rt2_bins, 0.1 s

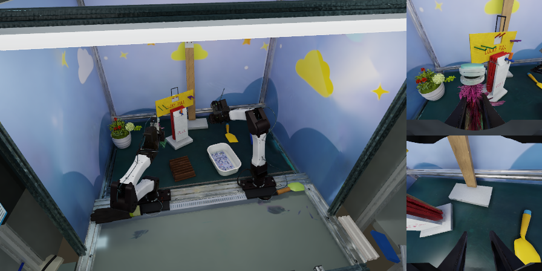R 467 -114 166, 72 32 -62, 28 -95 -17, 41. L 271 247 279, 99 -8 -10, -9 -99 -6, 25. Camera -795 143 1051, 77 -12 -62, -15 -99 0

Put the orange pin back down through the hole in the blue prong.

0 132 120 122 125 136 122 128 131 118 129 128 119 124 200
